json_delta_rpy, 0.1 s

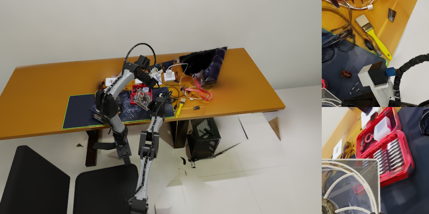R 266 413 101, -7 92 -40, 62 -27 -73, 5. L 299 390 279, 63 1 -78, 24 -96 17, 46. Camera 24 -494 1152, 21 62 -76, 94 -33 0

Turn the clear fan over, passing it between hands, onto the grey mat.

{"right": {"position": {"x": -0.8, "y": 0.0, "z": -2.7}, "rotation": {"roll": -1.3, "pitch": -3.7, "yaw": 0.9}, "grip": 0.00}, "left": {"position": {"x": 2.9, "y": 2.6, "z": 0.1}, "rotation": {"roll": 1.1, "pitch": 1.3, "yaw": 3.1}, "grip": 0.54}}
